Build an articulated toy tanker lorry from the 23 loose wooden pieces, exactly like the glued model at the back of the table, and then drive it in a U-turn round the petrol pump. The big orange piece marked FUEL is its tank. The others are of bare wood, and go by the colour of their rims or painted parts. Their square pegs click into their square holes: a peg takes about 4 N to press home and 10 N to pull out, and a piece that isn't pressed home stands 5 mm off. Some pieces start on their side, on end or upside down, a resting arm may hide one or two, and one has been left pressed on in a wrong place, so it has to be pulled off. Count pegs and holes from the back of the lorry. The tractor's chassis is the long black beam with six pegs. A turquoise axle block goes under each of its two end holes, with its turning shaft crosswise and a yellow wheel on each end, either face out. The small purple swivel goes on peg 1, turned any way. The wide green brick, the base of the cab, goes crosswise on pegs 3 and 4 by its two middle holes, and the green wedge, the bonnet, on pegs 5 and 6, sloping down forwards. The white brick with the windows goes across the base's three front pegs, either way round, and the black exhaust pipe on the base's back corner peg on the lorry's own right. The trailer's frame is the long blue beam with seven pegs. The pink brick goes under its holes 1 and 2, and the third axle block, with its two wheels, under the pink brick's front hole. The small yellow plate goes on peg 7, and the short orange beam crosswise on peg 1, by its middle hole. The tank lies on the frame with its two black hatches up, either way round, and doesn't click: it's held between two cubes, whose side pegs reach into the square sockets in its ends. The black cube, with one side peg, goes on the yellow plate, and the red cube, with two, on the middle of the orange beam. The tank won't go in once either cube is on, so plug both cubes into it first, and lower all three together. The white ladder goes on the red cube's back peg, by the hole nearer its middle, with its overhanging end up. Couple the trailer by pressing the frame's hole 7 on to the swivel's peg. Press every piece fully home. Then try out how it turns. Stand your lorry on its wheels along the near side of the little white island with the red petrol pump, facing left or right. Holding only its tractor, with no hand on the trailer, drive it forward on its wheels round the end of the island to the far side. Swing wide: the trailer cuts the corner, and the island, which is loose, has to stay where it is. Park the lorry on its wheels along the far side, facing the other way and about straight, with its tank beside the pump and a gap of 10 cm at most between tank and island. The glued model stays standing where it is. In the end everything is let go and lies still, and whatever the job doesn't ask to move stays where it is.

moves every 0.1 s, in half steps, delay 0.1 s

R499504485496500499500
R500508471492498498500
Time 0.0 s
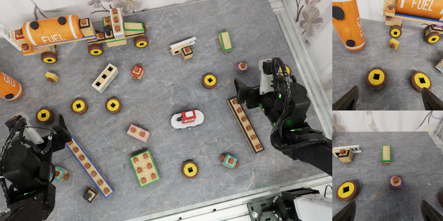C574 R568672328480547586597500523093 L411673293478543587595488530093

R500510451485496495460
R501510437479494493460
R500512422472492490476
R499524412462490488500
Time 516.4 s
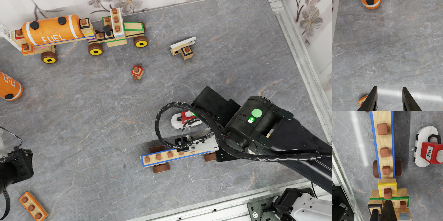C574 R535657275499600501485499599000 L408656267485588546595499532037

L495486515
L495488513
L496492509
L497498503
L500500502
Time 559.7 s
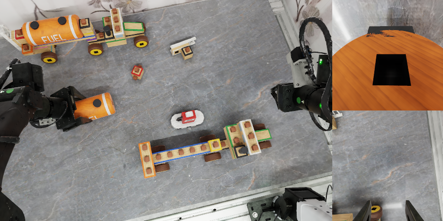C574 R582655310494587550599499514049 L440678302544588519469495595070

L526514483492500490490
L524516483494500490490
L525518481494502490490
L523522480492502490490
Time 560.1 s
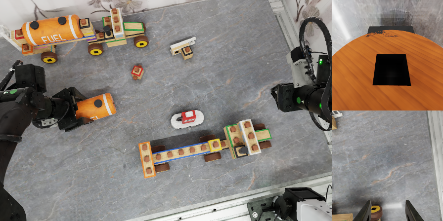C574 R582655310494587550599499514049 L441680303544588519468496594070

L522516482492502490490
L522508482494502490490
L522504482494502490490
L523504480493502492490
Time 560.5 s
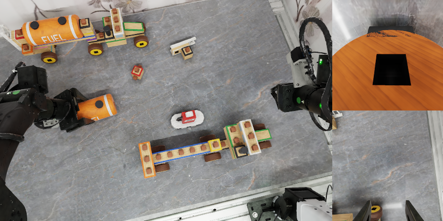C574 R582655310494587550599499514049 L441682303545588519468496595070

L523504480493502492490
L523504478493502492490
L521504480493502492490
L514500485495502495490
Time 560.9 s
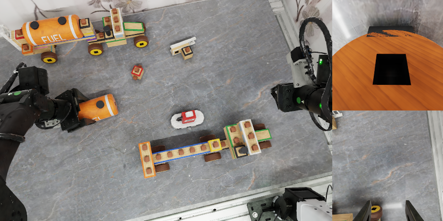C574 R582655310494587550599499514049 L442683302546587519468497595070

L511500486495500497490
L511500486495500497490
L511500486495500497490
L509500488
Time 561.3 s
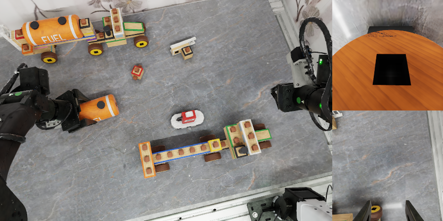C574 R582655310494587550599499514049 L443683302547586519468497595070

L504500491
L502500490
L502500492
L502500492
L500500492
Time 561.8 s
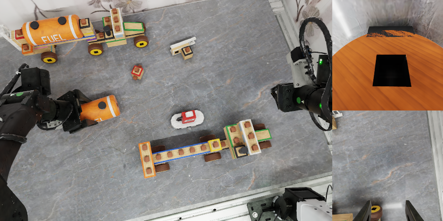C574 R582655310494587550599499514049 L444683301548586518468498595070

L497500495
L494500501
L494500501
L494500501
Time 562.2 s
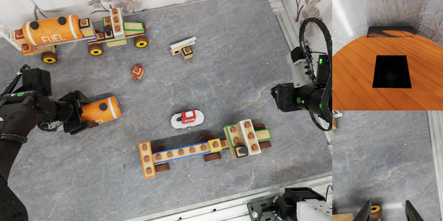C574 R582655310494587550599499514049 L444683300549586516468500595070

L493498503
L493500503
L493500503
L495500503
L495500503
L497500503
L495500503502500502519
L497500503502502502519
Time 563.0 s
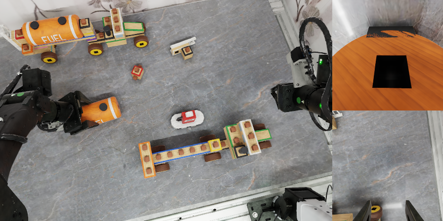C574 R582655310494587550599499514049 L444683300549586516468500595070

L497500503502502502517
L496498507
L496498511
L497498512
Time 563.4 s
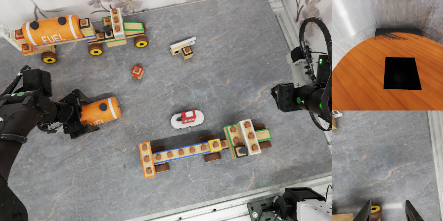C574 R582655310494587550599499514049 L444683299549586514468502595087

L496490511
L494482509
L490468508
L489456506
